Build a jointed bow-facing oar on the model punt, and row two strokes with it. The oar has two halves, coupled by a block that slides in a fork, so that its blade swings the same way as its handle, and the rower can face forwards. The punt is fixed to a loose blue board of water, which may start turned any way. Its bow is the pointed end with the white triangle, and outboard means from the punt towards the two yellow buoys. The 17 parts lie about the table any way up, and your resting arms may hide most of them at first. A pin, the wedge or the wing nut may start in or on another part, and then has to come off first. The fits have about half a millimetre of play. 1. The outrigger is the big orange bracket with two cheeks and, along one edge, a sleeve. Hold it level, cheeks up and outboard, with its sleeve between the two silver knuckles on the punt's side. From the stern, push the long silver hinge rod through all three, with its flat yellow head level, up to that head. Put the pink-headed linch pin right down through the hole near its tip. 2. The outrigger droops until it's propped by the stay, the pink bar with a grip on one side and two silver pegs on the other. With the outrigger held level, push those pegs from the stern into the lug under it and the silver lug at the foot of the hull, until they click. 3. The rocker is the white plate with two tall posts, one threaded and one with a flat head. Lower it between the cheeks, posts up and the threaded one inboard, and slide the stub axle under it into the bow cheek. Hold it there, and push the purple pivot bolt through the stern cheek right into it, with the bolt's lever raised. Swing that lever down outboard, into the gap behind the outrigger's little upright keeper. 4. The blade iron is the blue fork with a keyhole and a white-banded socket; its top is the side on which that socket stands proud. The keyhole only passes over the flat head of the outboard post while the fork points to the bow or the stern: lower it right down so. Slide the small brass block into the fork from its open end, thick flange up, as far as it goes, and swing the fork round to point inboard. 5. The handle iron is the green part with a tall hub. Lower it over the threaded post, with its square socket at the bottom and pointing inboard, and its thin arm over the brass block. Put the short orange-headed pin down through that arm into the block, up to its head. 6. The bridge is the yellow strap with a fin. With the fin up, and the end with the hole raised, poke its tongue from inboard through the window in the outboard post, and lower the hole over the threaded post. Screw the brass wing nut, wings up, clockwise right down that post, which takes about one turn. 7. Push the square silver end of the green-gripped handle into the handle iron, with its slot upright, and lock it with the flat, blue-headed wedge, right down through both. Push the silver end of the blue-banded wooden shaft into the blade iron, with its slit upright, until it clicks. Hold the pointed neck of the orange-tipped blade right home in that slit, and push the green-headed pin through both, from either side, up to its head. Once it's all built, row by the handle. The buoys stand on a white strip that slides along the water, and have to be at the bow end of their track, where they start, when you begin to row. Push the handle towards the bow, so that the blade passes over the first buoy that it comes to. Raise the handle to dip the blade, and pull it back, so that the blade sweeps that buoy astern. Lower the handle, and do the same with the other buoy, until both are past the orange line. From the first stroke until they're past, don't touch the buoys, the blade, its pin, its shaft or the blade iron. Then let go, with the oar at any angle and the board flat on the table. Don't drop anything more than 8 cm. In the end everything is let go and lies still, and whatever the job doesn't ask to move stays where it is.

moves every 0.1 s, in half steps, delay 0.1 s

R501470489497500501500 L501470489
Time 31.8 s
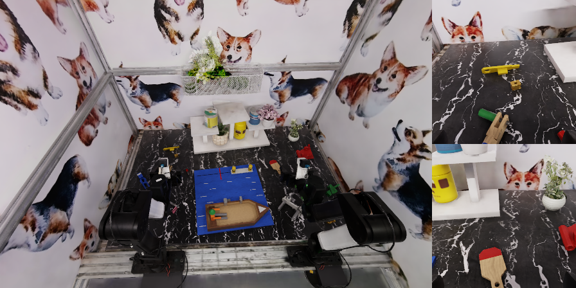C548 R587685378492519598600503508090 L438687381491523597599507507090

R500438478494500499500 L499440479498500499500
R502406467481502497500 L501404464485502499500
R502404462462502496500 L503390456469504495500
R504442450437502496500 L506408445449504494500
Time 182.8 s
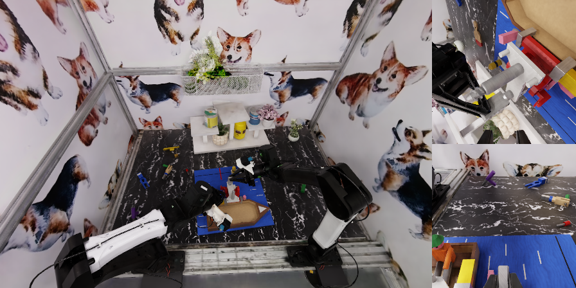C548 R511677357404526488488503599008 L504674336560559554441579480020

R500498500
hold
hold
hold
R502504501
R502506501
R502506501
R502506501
R502506501
R502506501
R502506501
R502506501
R502506501
R502506501
R502506501
R500504500
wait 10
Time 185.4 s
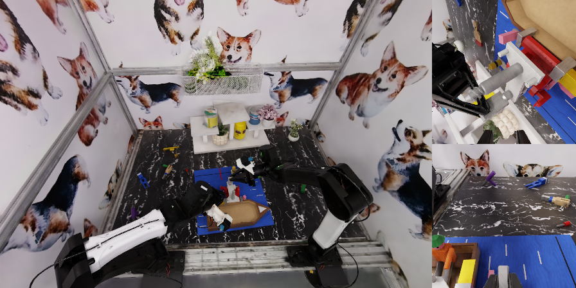C548 R511677357404526487488503599008 L504674336560559554441579480020

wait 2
R499506502
R501510503503500499492
R499512502
R497510501
R495510502
R495510502
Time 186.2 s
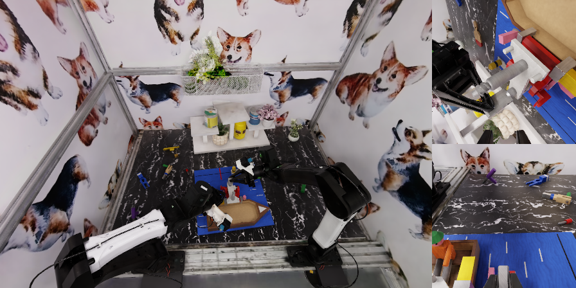C548 R511679357404526487487503599008 L504674336560559554441579480020

R496514503
R497518501
R497514501
R497508501
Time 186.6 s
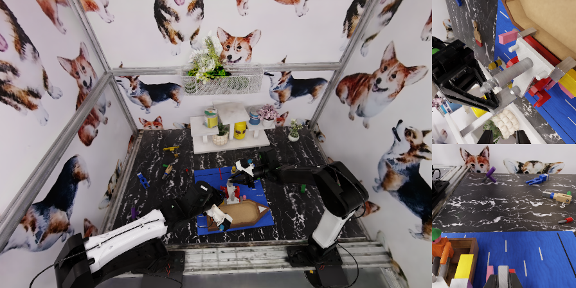C548 R511681357404526487487503599008 L504674336560559554441579480020

hold
hold
hold
hold
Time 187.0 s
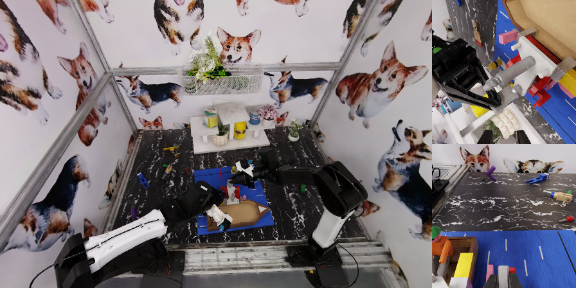C548 R511682357404526487487502599008 L504674336560559554441579480020

hold
hold
hold
hold
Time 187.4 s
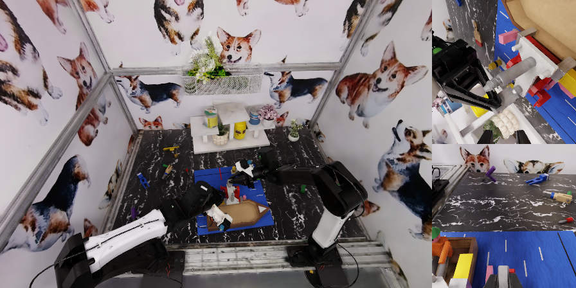C548 R510682357404526487487502599008 L504674336560559554441579480020

hold
hold
hold
R497502501
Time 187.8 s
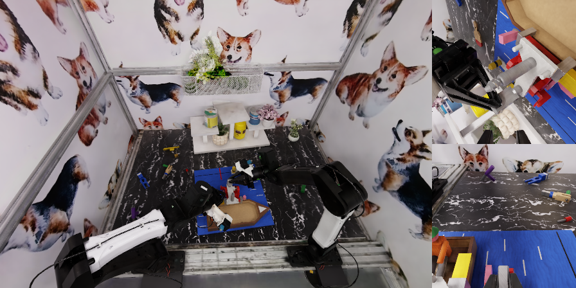C548 R510682357404526488488501599008 L504674336560559554441579480020

R494502499
R497502501
R502500501
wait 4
R506500501
R510500503
R511500501
R512500499
R514500498496498498492
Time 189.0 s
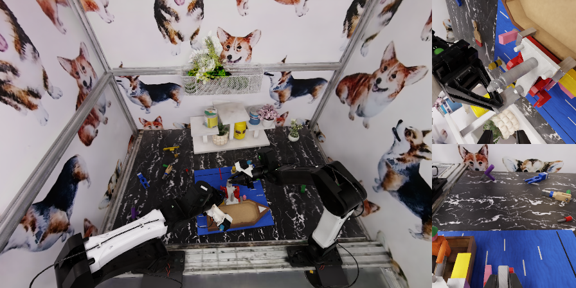C548 R510682357404527488488501599008 L504674336560559554441579480020

R514500498
R516500499
R517498502
R516500504
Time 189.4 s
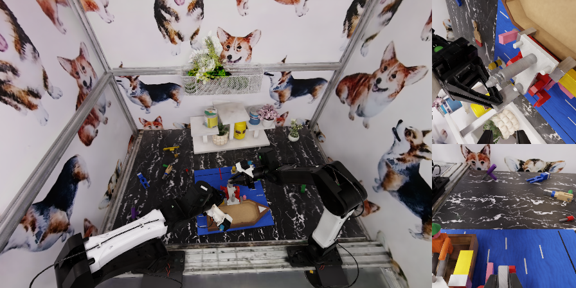C548 R511682356404526486486501599008 L504674336560559554441579480020

R513500505495504497492
R511502506496504495492
R511502506496504495492
R511502506496504495492
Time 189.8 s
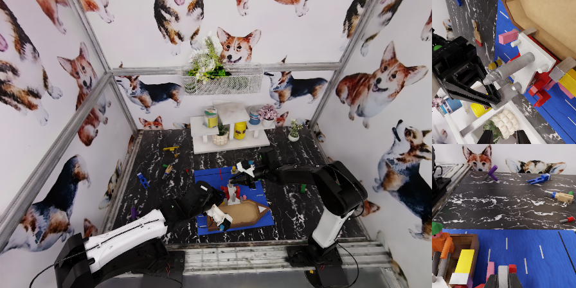C548 R512682357404526486486501599008 L504674336560559554441579480020

R509502505497504496492
R507502504
hold
hold
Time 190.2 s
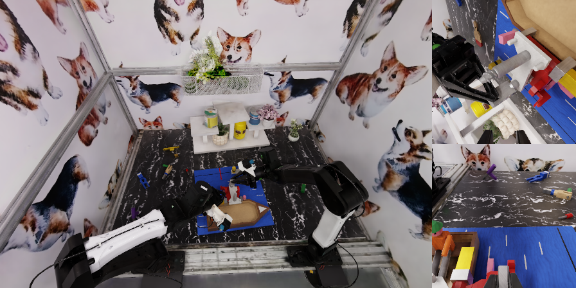C548 R513682357404526487487503599008 L504674336560559554441579480020

hold
hold
L476506503494490511500
L451512504487480520500
L429516506482470529500
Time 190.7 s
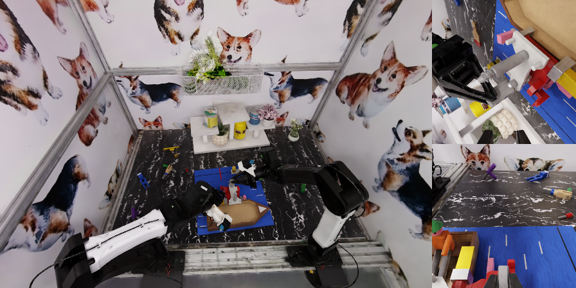C548 R513682357405527487487503599008 L502676335557562554439576477020

L417512508481464533500
L408514508480462535516
L402522505476462537516
L402526503473462538509
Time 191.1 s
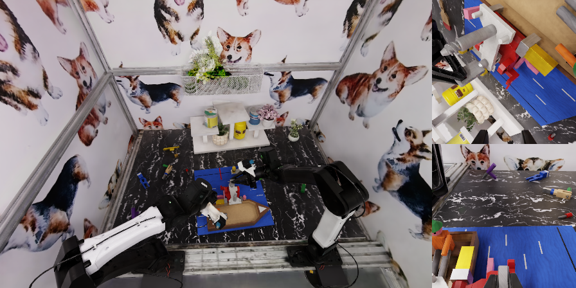C548 R513682357405527487487503599008 L491676337539573556435565461036

L401528500471462539500
L402528498469464538500
L400526497467464537500
L401524495465466536500
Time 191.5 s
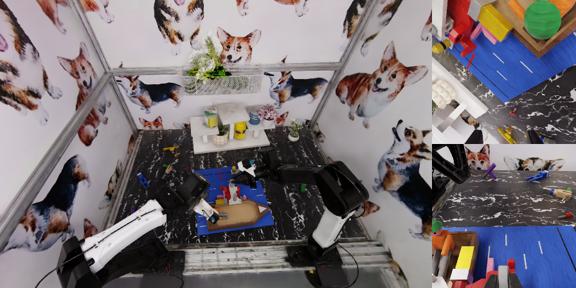C548 R513682357405527487487503599008 L478680338516585551435548441036

L403524492465468536500
L405522488464470533500
L405520488463470532500
L405518488461472531500
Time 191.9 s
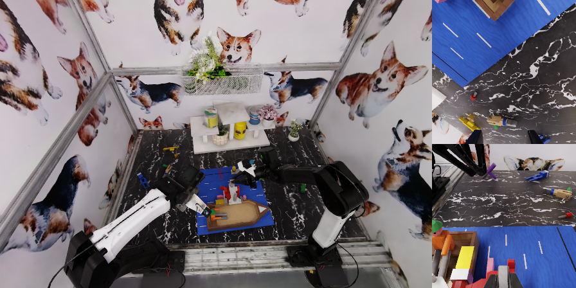C548 R513682357405527487487503599008 L465683339496593538442528424036

L405518487459474531500
L407516483457476530500
L408516481456476529500
L408514481455478526500
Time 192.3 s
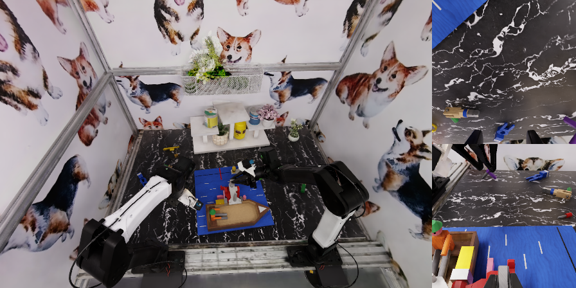C548 R513682357405527487487502599008 L451686341480596520455509411036

L406514480453480525500
L407512479450480521500
L409510479449482520500
L410508478448482518500
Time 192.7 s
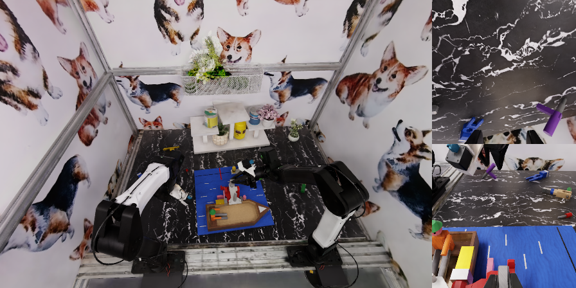C548 R513682357405527487487502599008 L438690342470595497470488405036

L410508473446482517500
L411506471443482513500
L411506471441482510500
L416504470443484506500
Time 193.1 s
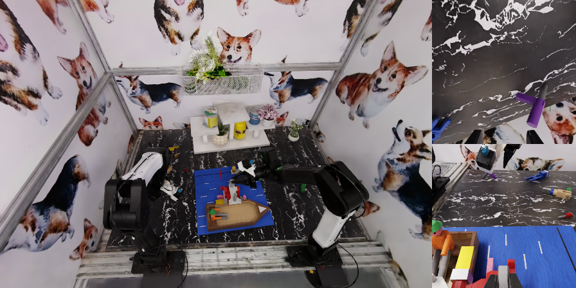C548 R513682357405527487487502599008 L424693343467591474485468406036

L427500466446488503500
L443494463450492501500
L465488464460498499500
L471488465462500498500
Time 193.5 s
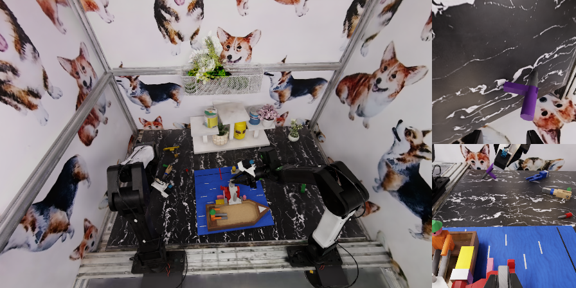C548 R513682357405527487487502599008 L414696344469585458495454411036

L474488464463500497500
L473488465462498496500
L475490466463498497500
L480488465464500495500
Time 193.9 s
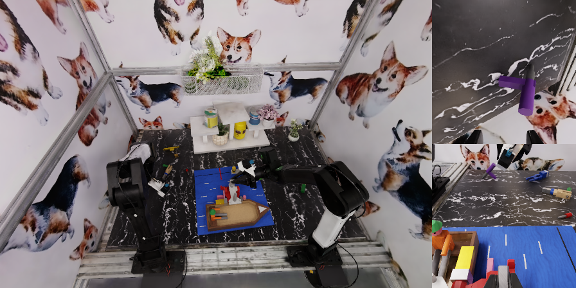C548 R513682357405527487487502599008 L410696343470582452498449414036

L482486466466500496500
L480486465466500496500
L482486466466500496500
L488486467469502495500
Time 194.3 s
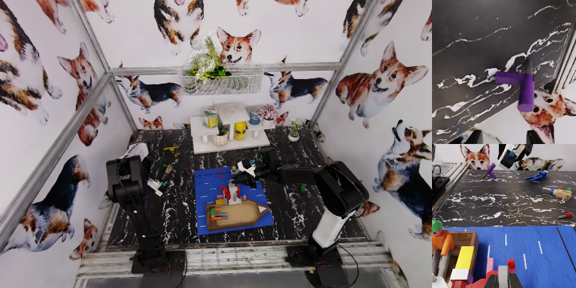C548 R513682357405527487487502599008 L407697343471580447500445417036

L493484467471504494500
L497484467474504493500
L497484467474504493500
L499484468474504493500
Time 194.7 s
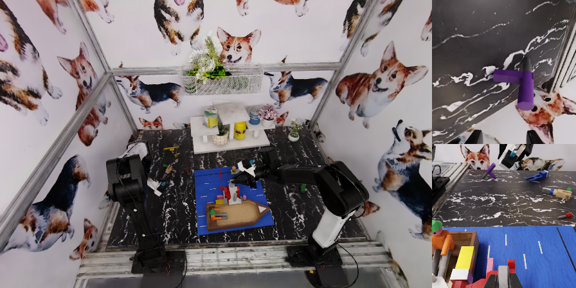C548 R513682357405527487487502599008 L407697343471579446500444417036

L499484468474504493500
L501486469478504495500
L501486473481502497500
L501486480488502498500
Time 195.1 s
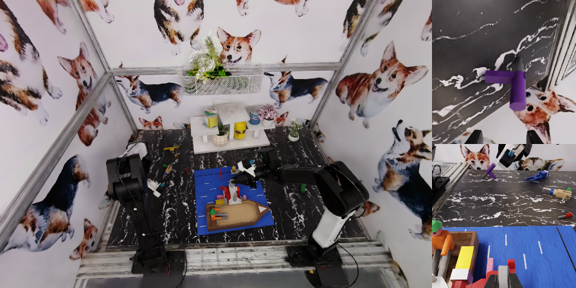C548 R513682357405527487487502599008 L406696341472575441498438422036

L503492486492500498500
L502494492
L503496495
L502498496
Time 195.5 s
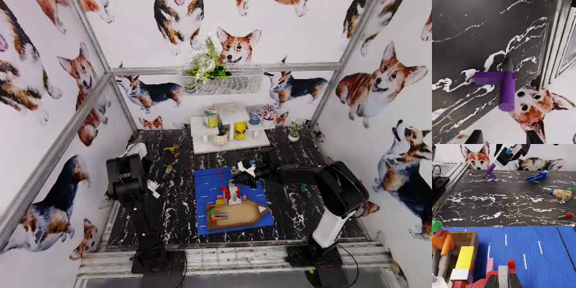C548 R513682357405527487487502599008 L406695340472574439498436424036

L502498496
L502498496
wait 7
L497512485494498499500
L492522476489496499500
L491530470489496499500
L492534473491498500500
L491532482
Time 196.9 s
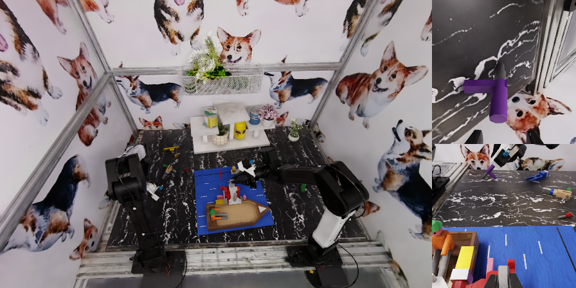C548 R513682357405527487487502599008 L406697335475570433499431428036

L490532493
L489530503505502503500
L486532509509502505500
L486536509512504504500
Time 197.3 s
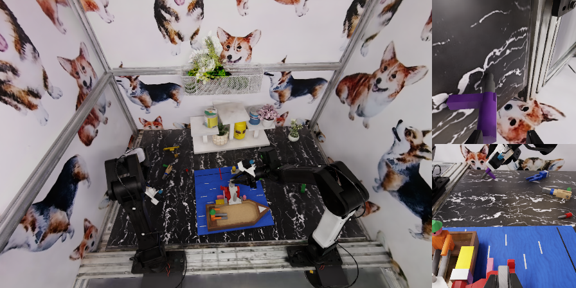C548 R513682357405527487487502599008 L405698331476567430499428431036

L486538506512504504500
L485538508512504504500
L485532515513504505500
L488526519513504505500
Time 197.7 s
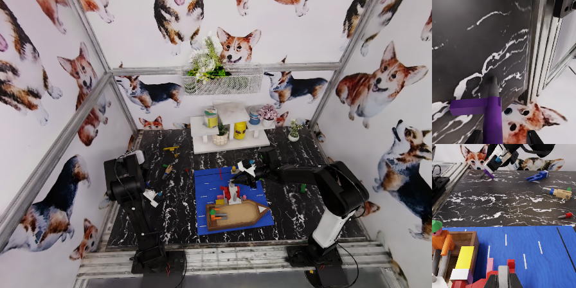C548 R513682357405527487487502599008 L405700329477567429499427431036

L490524519513504505500
L491522518511504506500
L491522518511504506500
L491522518511504506500
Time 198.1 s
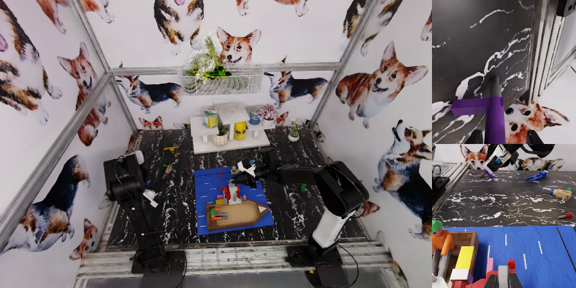C548 R513682357405527487487502599008 L404701330476567430499428431036

L493520517510504503500
L495516513508502502500
L497510510506502501500
L499506506
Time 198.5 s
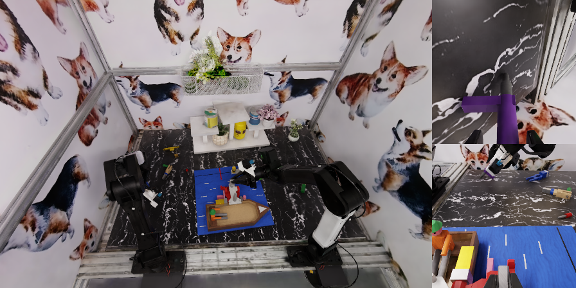C548 R513682357405527487487502599008 L403703331474570433499431428036

hold
hold
hold
hold
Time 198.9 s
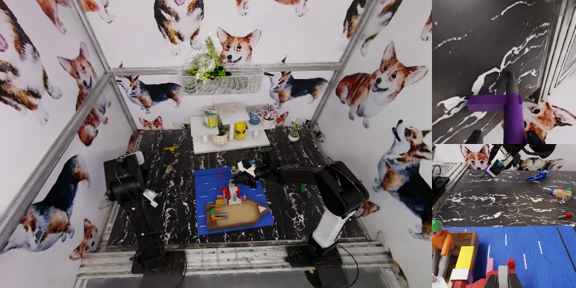C548 R513682357405527487487502599008 L403704332474570434499431427036

L501498498500500500464
L501498498500500500464
L502506505504498500485
L503508508506498501486
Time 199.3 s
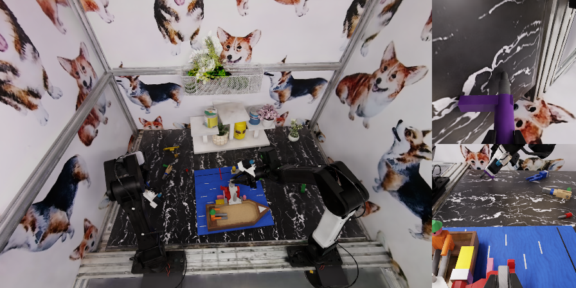C548 R513682357405527487487502599008 L403702331473568432499429429015

L503508508504498500486
L501508507504498500486
L501506507
L501506507
L501506507
L501506507
L501506507
L501506507
L499506506
L499506506
L501506507
L501506507
L501506507
L501506507
L501506507
L501488507
L501470507
L501454507516494499490
L501436503527488496490
L503418495537486494490
L502406488539484491490
